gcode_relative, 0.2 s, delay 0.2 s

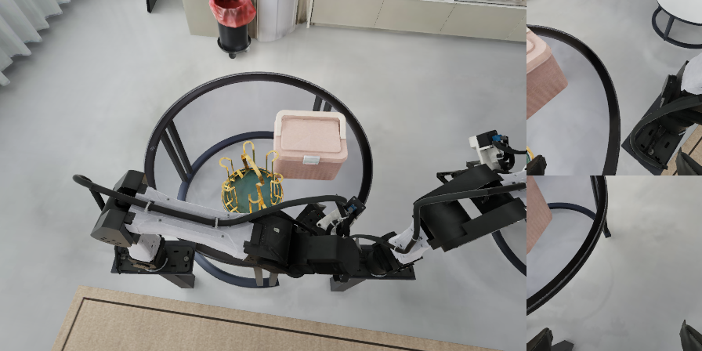R 197 -486 199, 69 27 -67, 34 -94 -2, 91. L 32 -155 232, 55 -61 -57, -76 -65 -4, 90. Camera -182 8 833, 49 0 -87, 2 -100 1

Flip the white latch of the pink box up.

T1 G91 G1 X0.0 Y0.0 Z0.0 A0.0 B0.0 C0.0 S91.2
T2 G91 G1 X-0.5 Y-0.7 Z-0.9 A0.1 B0.0 C0.1 S90.9
